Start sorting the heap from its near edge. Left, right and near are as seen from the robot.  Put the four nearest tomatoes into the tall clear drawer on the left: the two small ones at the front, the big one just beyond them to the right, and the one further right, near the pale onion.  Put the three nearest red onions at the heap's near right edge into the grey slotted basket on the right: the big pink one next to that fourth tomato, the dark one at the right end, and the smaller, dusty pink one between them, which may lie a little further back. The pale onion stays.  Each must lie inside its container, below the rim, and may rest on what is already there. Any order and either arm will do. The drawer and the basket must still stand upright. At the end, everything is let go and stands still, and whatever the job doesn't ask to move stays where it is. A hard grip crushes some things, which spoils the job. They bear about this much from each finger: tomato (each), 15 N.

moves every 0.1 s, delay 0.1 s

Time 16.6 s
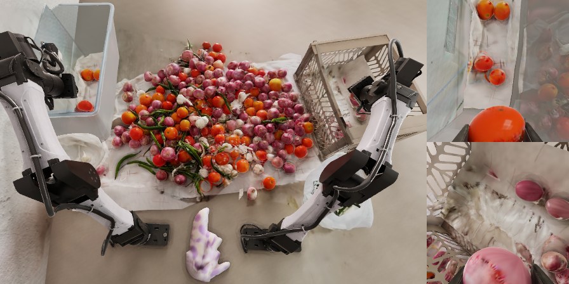C570 R630664359524579556565530430054 L385648350483588544598511515043

hold
hold
R502506503499501501500 L497511501496500500500
R503512506499501503500 L493520503493500501500
R504519509499502504500 L489533505489501501500
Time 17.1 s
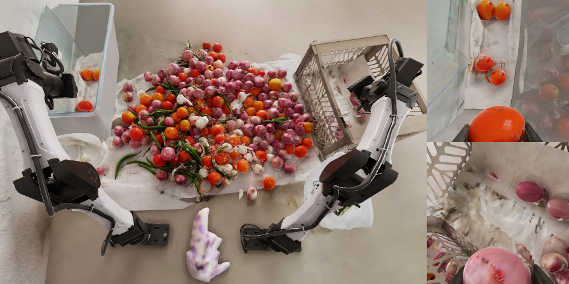C570 R630665360524579557565530430054 L385649350483588543598512515043

R504523509499502506500 L486539505487501502500
R504522509499503506500 L486534504487502503500
R504521510500503506500 L486532500488501503500
R504522510499503505500 L486532498489499502500
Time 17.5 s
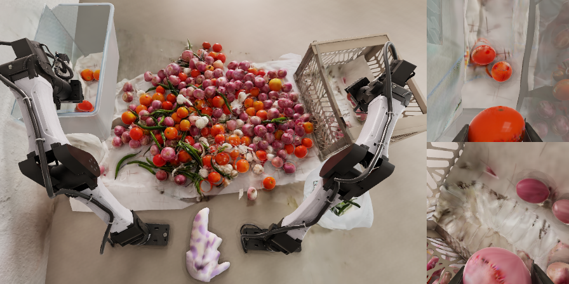C570 R632673364521581555564531430054 L381664351483594530598514512043

R503524511499502505500 L486534496489498501500
R502518508499502504500 L489525496491498500500
R500520508498501503500 L491527494491497499500
R499521510498500502500 L492527493492497499500
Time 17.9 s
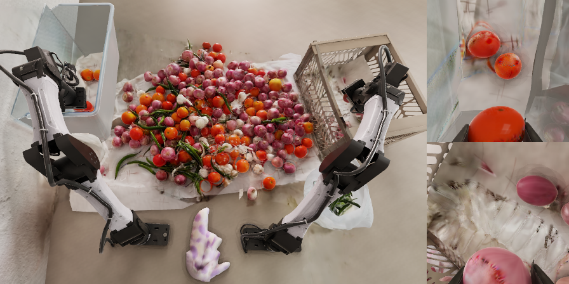C570 R633680367519582554563532429054 L378676350483597517598515511043

R498526511497499501500 L491533491491496498500
R495523508497499501500 L493528492492496498500
R494523508496499500500 L495533490491495497500
R495519510497498498500 L497532489492495497500
